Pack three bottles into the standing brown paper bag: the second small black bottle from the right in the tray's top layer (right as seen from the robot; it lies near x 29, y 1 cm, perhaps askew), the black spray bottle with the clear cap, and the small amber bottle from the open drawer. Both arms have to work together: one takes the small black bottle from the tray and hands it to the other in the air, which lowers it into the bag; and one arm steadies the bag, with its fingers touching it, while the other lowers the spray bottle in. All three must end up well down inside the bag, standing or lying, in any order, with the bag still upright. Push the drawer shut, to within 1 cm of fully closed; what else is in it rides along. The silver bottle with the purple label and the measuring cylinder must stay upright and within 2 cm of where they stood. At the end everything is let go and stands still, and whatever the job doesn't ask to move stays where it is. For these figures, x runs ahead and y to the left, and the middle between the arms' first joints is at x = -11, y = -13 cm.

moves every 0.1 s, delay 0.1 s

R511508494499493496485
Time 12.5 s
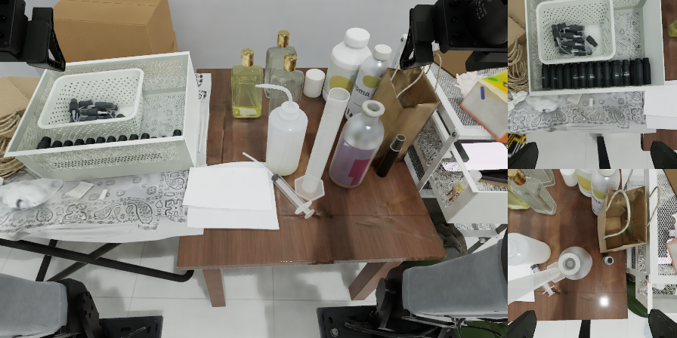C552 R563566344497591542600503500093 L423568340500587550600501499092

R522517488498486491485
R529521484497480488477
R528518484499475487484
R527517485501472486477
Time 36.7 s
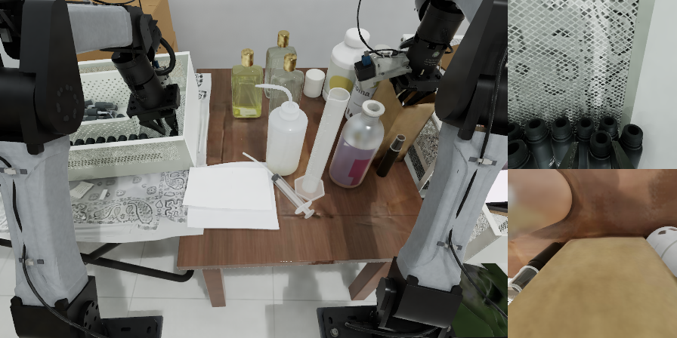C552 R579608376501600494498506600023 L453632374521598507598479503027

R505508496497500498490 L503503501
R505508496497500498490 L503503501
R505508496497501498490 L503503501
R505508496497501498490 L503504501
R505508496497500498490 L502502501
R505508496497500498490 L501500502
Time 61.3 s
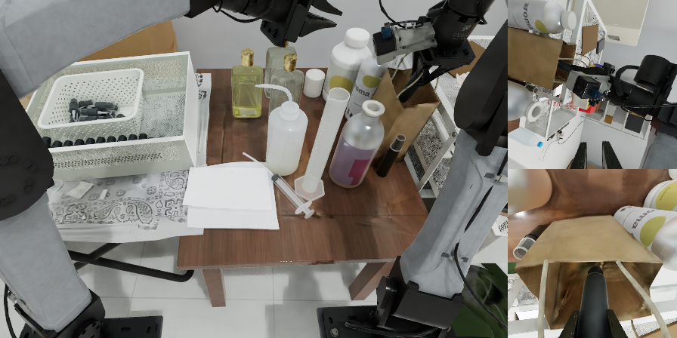C552 R583593377506599515501485599022 L533562364588534532531406517013

R498538503491499500490 L498512499510498505500
R497533502493499500490 L498513499510498505500
R497526501496500500490 L499513499510498505500
R497524500497500499490 L499513498509498505500
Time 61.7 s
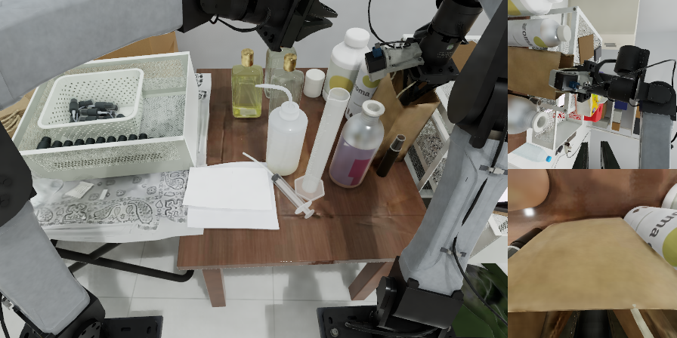C552 R583603379506599509501491600022 L531562365586532539532405505012

R496523499496499500490 L500512499507498505500
R496520498496499500490 L500512499506498504500
R496517498497499500490 L501512499505499504500
R496517498497499500490 L501513498504499504500
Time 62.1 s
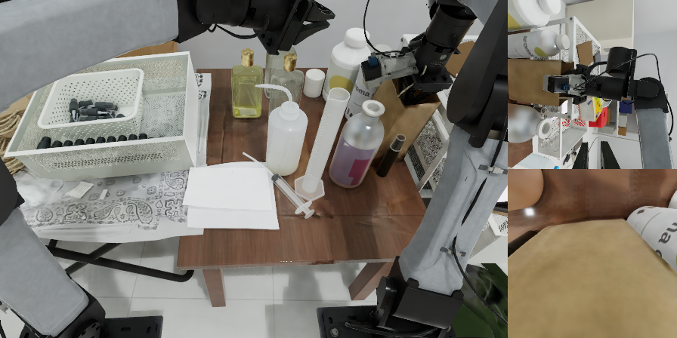C552 R584608379506599508501492600022 L530563365585530543534406498012

R496515498497499500490 L502512499503499503500
R496511498497499500490 L499512498509498504488
R496509498497499500490 L497512498515497505488
R496508498497499500490 L497513498513497506500
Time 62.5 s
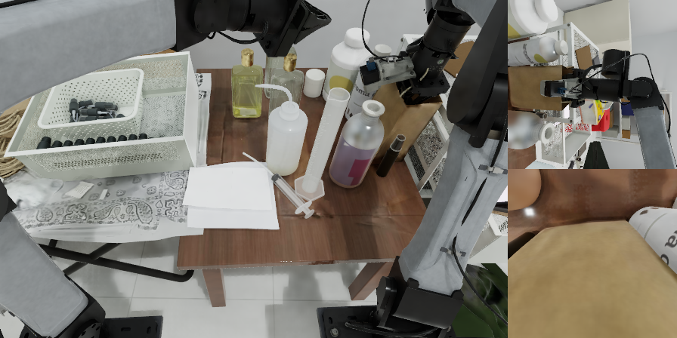C552 R583610379506600508501492600022 L530563365584527547535407491000

R496508498497499500490 L499514499508498505500
R496509498497499500490 L501514500503499504500
R496508498497499500490 L502515500500499504500
R496508498497499500490 L503513499500500503500
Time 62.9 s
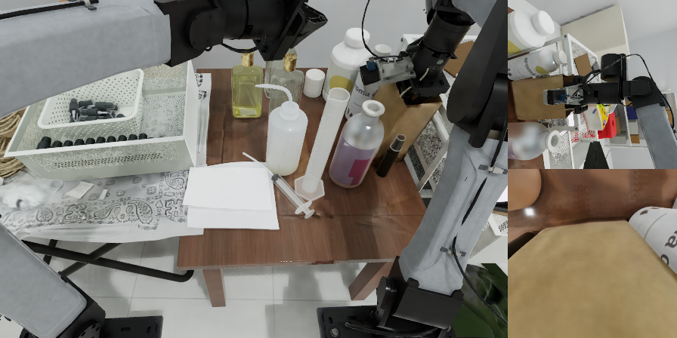C552 R583610379506600508501492600022 L528563366582524551537409483000

R496508498497499500490 L503513498
R496508498497499500490 L503513498
R496508498497499500490 L503513498
R497507498 L504513498
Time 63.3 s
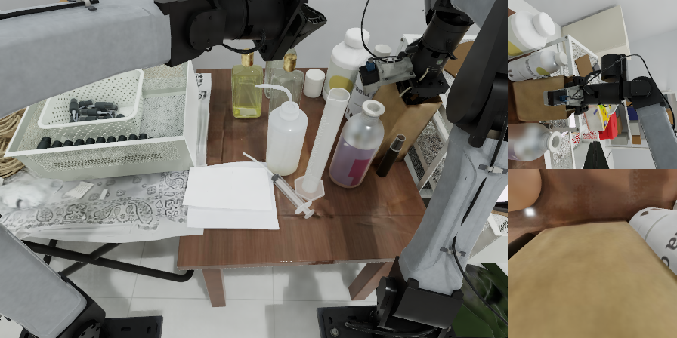C552 R583611380506600507500493600022 L528563366582524552538409482000

R499505498 L503513498
R500502498 L503513498
L504513498
L503512498
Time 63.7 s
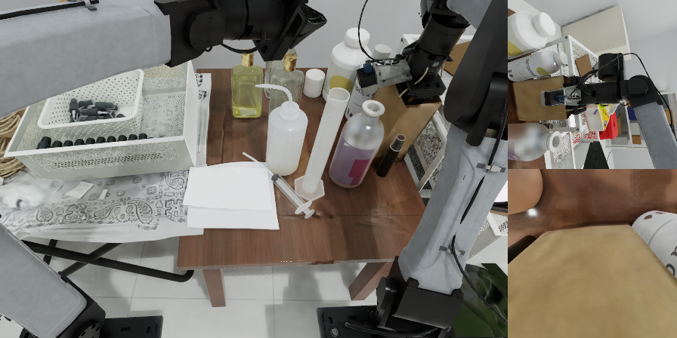C552 R583612379506600506500494600022 L528563366582524552538409482000

L503512498
L504512498
L504512498
L503512498
L503512498
L504512498
L504512498
L503512498
L503512498
L503512498
L504512498
L503512498
L503511499
L503510499
L503509499
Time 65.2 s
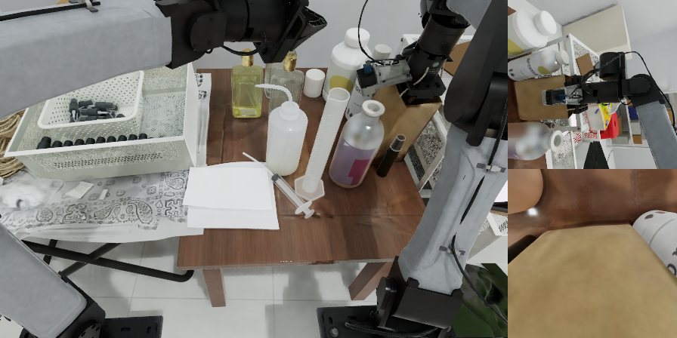C552 R583612379506600506500494600022 L528564366582524552538409483000

L503509499
R500501500500500500514 L502509499
R500501500500500500510 L502509499
R500501499500500500506 L503509499
L503509499
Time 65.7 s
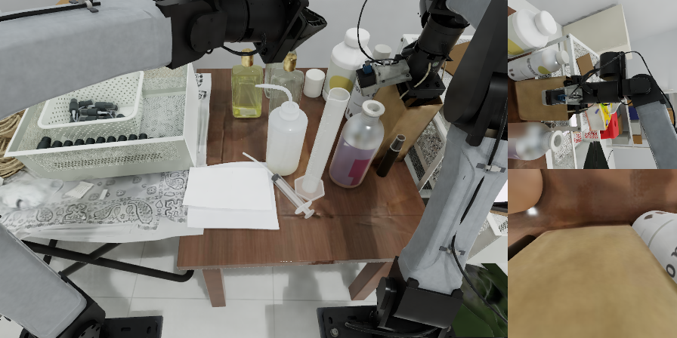C552 R582612379506600506500494600032 L528564366582525552538409483000

R500501498 L502509499
L503509499
R500490498 L503509499
R500479499 L503508499
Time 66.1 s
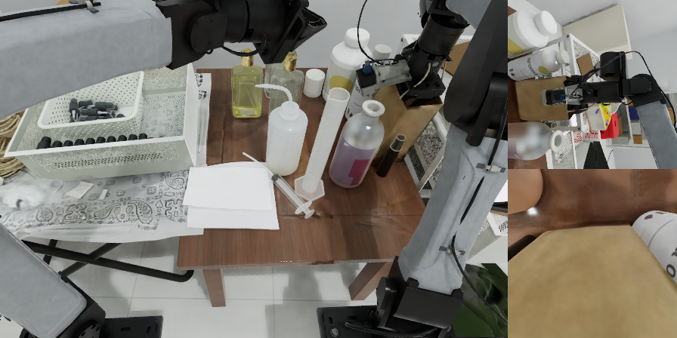C552 R582612379506600506500494600032 L528564366582525552538409483000

R501456501503501500500 L502508499
R502436508509501500500 L503508499
R502439507512508501500 L503508499
R501454504512516502500 L502508499
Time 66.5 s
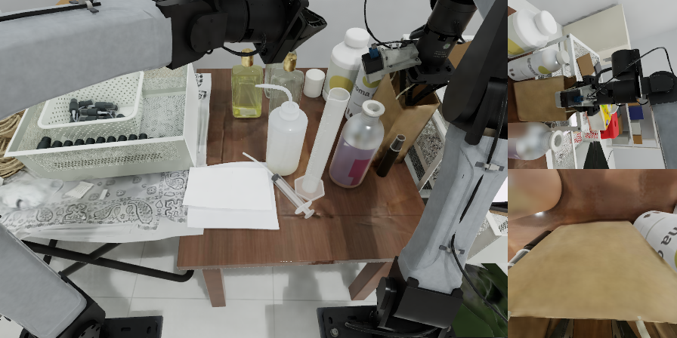C552 R582601377506600504500496600032 L528564366582525552538409483000

R499470497510522504500 L502508499
R498470494511525505500 L503508499
R497471490511527506500 L503508499
R498475491510528506500 L502508499
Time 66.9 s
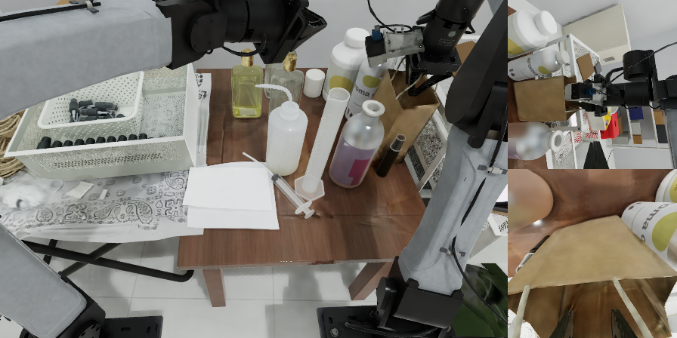C552 R581596375505600507519492598032 L528564366582525552538409483000

R499481491509528507500 L502508499
R500484491509529507500 L503508499
R499484490509529507505 L503508499
R499482490509529507505 L502508499
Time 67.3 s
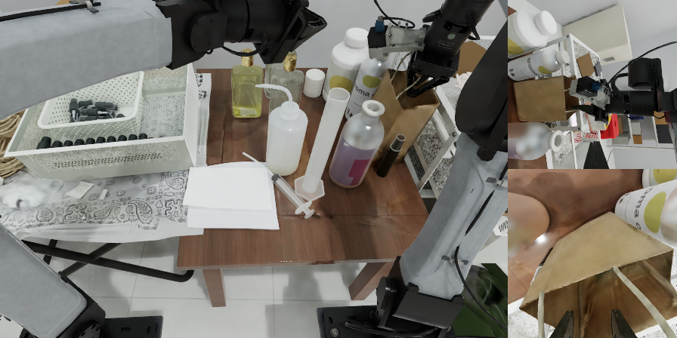C552 R580595371504599510544489589033 L528564366582525552538409483000

R499481490509529507500 L502508499
R500482490509529507500 L502508499
R500483490509529507500 L503508499
R500484491509529507500 L503508499
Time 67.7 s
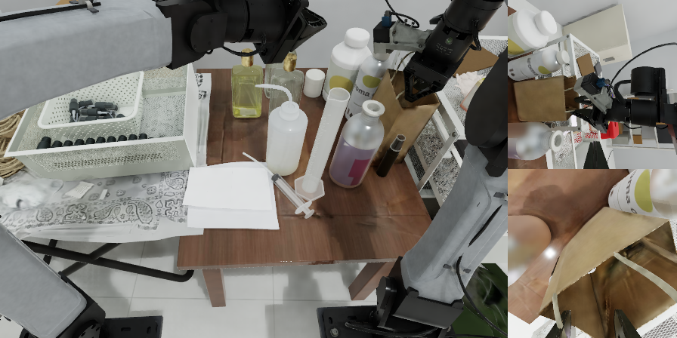C552 R578595367503599512567489574036 L528564366582525552538409483000

R500485491509529507500 L502507500
R500485491509529507500 L502507500
R500486490508529507500 L502507500
R500487491508529507500 L502507500
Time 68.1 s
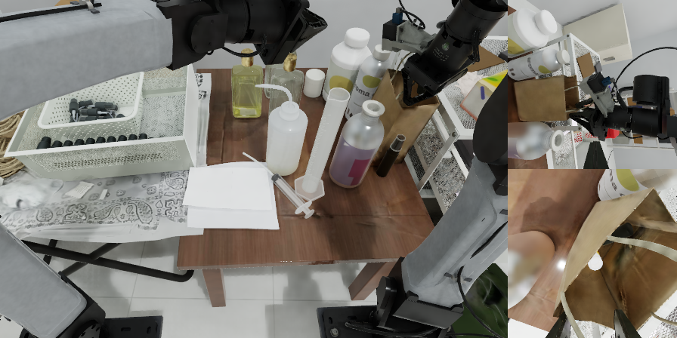C552 R577595363503599515584490553036 L529565365582525552538409482000

R500488491509529507505 L502507500
R501489491509529506505 L502507500
R501492490508529506500 L502506500
R501495491508529506500 L501505500
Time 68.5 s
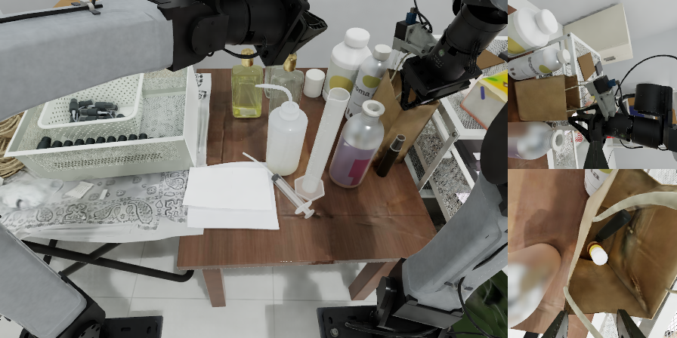C552 R575596360502598519596493528041 L529565365582525551539409482000

R501503490507529505500 L501504501
R501512489506529505500 L501504501
R502519489503523505500 L501503501
R502524490500517504500 L501503501
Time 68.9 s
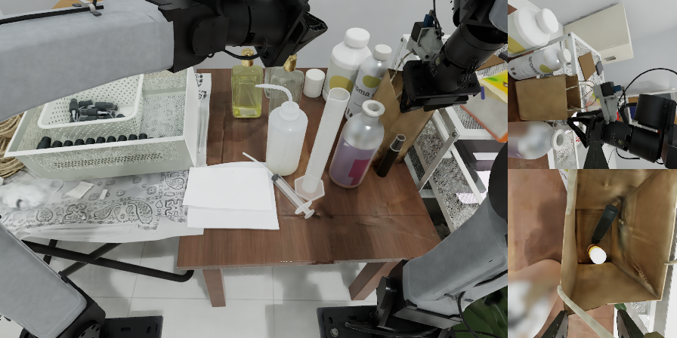C552 R574599357503597526600497501041 L529566365582525551539410482000

R503514497502511502500 L501503501
R503504500504508500500 L501503501
R503500501505506499500 L501503501
R503499501505505499500 L501503501
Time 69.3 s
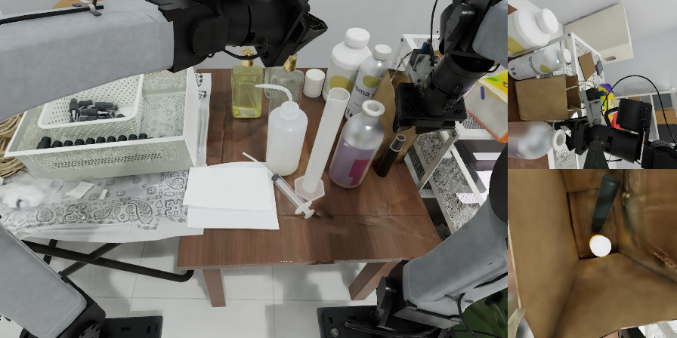C552 R573608355502598522599500489041 L529566365582525551539410482000

R503497501505504499500 L501503501
R502495502505503499500 L501503501
R502494503506503499500 L500503501
R503493503506503498500 L500503501
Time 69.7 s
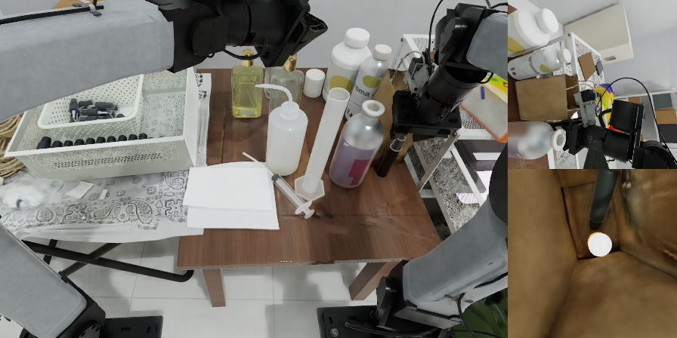C552 R573612354502598522599501486041 L529566365582525551539410482000

R502490502505502498500 L500503501
R503487503505501498500 L501503501
R502486504506501498500 L500503501
R502486504506500498500 L500503501
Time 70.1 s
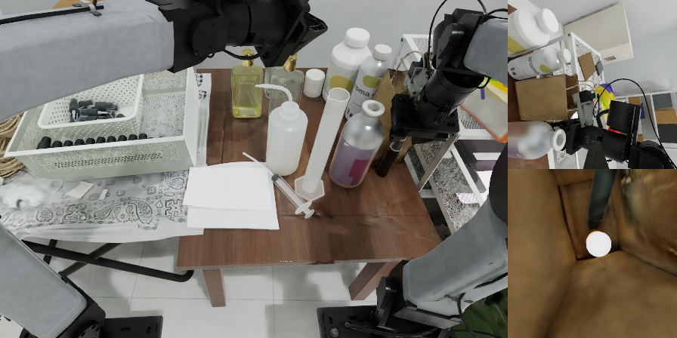C552 R573613354503598522599501484041 L529566365582525551539410482000

R502486504506500498500 L500503501
R502486504506500498500 L501503501
R502486504505500498500 L500503501
R502486504505500498500 L500503501
R502486504506500498500 L500503501
R502486504506500498500 L500503501
R502486504505500498500 L501502501
R502486504505500498500 L500502501
R502486505506500498500
R502486505506500498500
R502486504505500498500
R502486504505500498500
R502486504505500498500
R502486504505500498500
R502486504505500498500
R502486504505500498500
R502486504506500498500
R502487504505500498500
R502490504504500499500
R501494504
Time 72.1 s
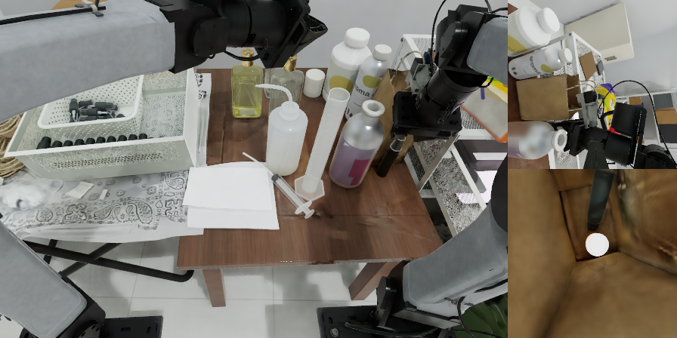C552 R573611354504597524599500484041 L529566365582526551539410483000

R501494504
R500499505504500500500
R500502505504500500500
R499506503504500500500
R497507501503500500500
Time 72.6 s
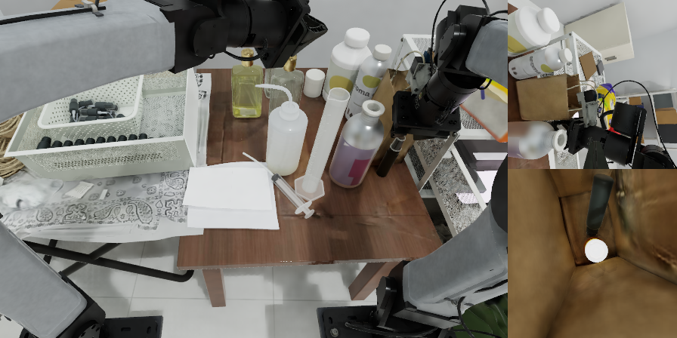C552 R573612355504596527599500484041 L529566365582526551539410483000

R497506501503500500500
R497505501503500501500
R498502501503500501500
R498501501
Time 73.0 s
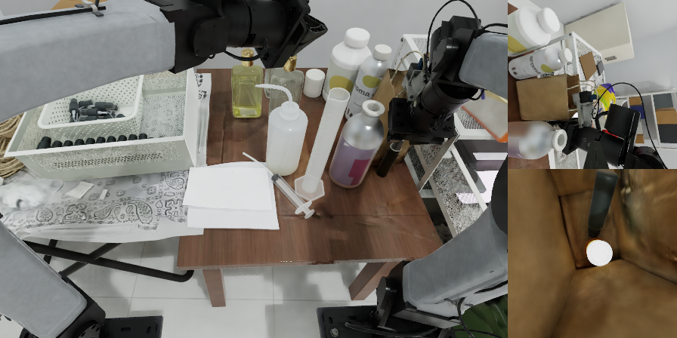C552 R573616356504596528599500484041 L529566365582526551539410483000

R499500501
hold
R499498501
R499497501
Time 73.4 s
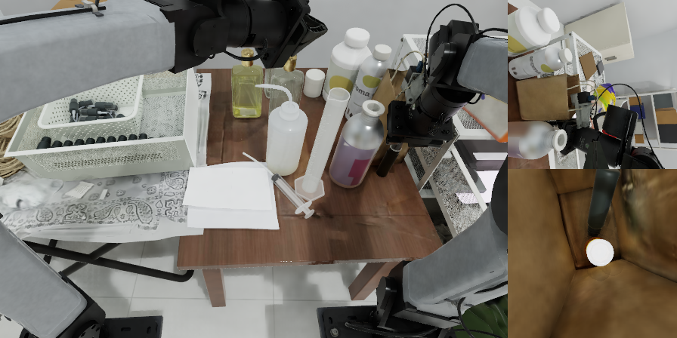C552 R573617355505596528599500484041 L529566365582526551539410483000

R499497502
R499497501
R499497502
R499497502
R499497502
R499497501
R499497501
R499497501
R499498501
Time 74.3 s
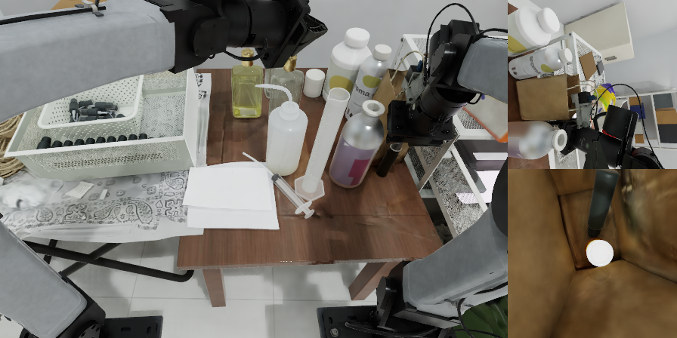C552 R573616356505596529599500484041 L529566365582526551539410483000

R499498501
R499498501
R499498501
R499498501
R499498501
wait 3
R499500500500500500468
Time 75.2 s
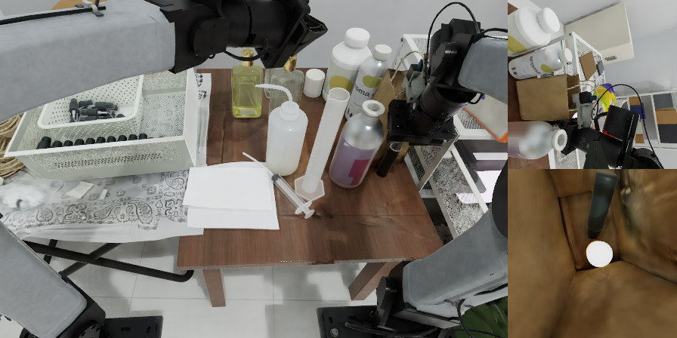C552 R573616356505595530599500484041 L529566365582526551539410483000

R499500500500500500468
R499500500500500500486
R499500500500500500493
R500500500500500500493
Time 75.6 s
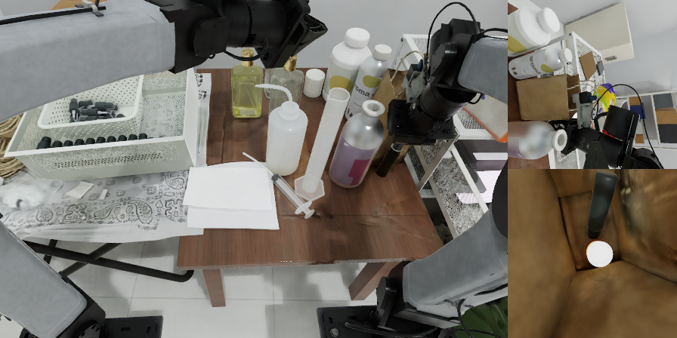C552 R573616356505595530599500484018 L529566365582526551539410483000

R500500500500500500493
R501485498
R501470496
R502468499
